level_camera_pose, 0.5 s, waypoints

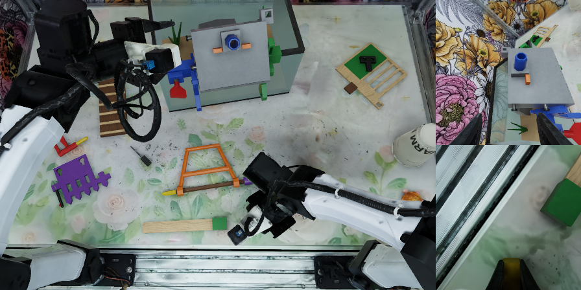R 76 830 105, -33 92 -22, -58 -1 82, 17. L -93 516 383, 79 34 52, 12 74 -66, 61. Camera 844, -1 94 34, 100 2 0
R519708276467592478442499582017 L477629346579534552512574434061

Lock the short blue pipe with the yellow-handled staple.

R519695277467592478442499582000 L477629346579534551511574434061
